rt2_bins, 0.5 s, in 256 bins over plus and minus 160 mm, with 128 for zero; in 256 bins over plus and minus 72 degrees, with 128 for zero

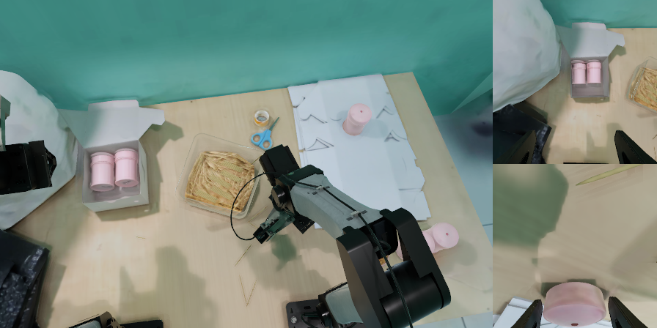R 240 -194 18, 12 -20 -97, 83 56 -1, 65. L 279 278 323, 49 0 -87, 2 -100 1, 79. Camera 14 -44 849, 39 -5 -92, -12 -99 0

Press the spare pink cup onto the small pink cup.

0 128 129 127 128 128 128 126 128 128 128 128 128 128 94
